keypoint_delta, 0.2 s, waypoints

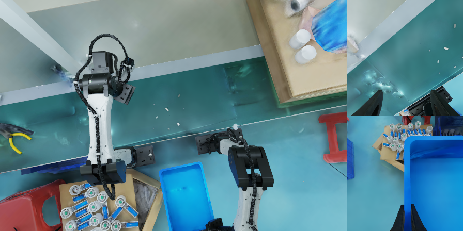R 104 981 -295, -65 74 -17, -20 5 98, 8. L -187 879 235, 12 98 19, 89 -2 -45, 65. Camera 1082, 0 99 16, 100 0 0

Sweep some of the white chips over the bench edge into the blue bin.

R500512494489496520493493505 L506507503500500491512503494
